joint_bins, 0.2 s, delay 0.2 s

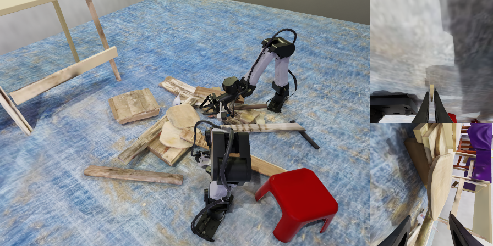R joints 55 108 44 41 5 -93, 293 -11 88, 60 71 -38, 18 34 92, 55. L joints -59 76 34 -56 10 -53, 48 262 17, -22 3 -98, -9 -100 -1, 6. Camera -99 756 844, 39 -59 -70, -83 -55 0

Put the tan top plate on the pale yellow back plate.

127 137 131 135 127 127 155 128 122 135 115 127 129 58
